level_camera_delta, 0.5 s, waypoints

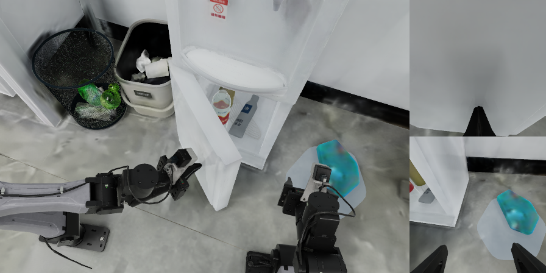R 263 724 247, 21 51 83, 97 0 -24, 78. L -13 724 294, 81 32 50, 52 4 -86, 0. Camera 939, 1 88 47, 100 -1 0

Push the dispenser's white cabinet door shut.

R499501500500500500501 L605485560502476495500
